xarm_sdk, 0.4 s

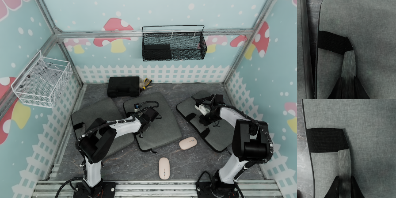R 374 -304 45, 31 18 -93, 51 -86 0, 14. L 370 95 45, 60 19 -78, 29 -96 0, 19. Camera -124 36 886, 63 0 -78, 0 -100 0
right.set_servo_cartesian([373.5, -303.5, 44.9, 180.0, -20.9, 30.4])
right.set_gripper_position(132)
left.set_servo_cartesian([369.8, 94.6, 44.7, -179.7, -38.9, 16.9])
left.set_gripper_position(171)

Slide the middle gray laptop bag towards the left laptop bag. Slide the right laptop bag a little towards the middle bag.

right.set_servo_cartesian([374.9, -303.1, 49.0, 179.7, -21.7, 30.5])
right.set_gripper_position(0)
left.set_servo_cartesian([370.4, 93.6, 46.6, -179.3, -39.3, 16.4])
left.set_gripper_position(0)
